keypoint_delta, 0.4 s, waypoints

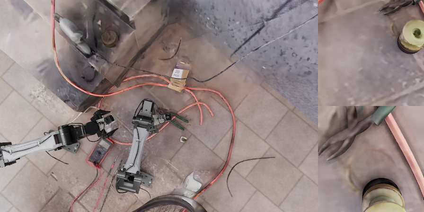R -33 1093 7, 21 98 2, 18 -2 -98, 87. L -240 1014 5, 63 72 30, 43 0 -90, 91. Camera 1205, 0 100 8, 100 0 0

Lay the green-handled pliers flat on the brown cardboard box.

R513530556627466454518467452 L500500500502500496498500504
